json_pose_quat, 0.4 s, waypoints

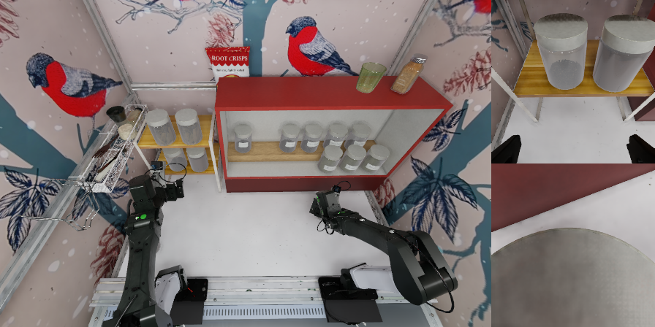R 302 -301 65, 61 -32 -73, -43 -90 4, 91. L 321 354 256, 90 0 -44, 0 -100 0, 92. Camera -123 66 883, 65 0 -76, -1 -100 0
{"right": {"position": [0.302, -0.301, 0.065], "rotation": [0.097, 0.908, -0.198, 0.355], "gripper": 0.091}, "left": {"position": [0.321, 0.354, 0.256], "rotation": [0.001, -0.849, -0.002, -0.529], "gripper": 0.092}}

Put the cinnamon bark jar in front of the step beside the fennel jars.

{"right": {"position": [0.307, -0.298, 0.067], "rotation": [0.083, 0.910, -0.192, 0.357], "gripper": 0.085}}
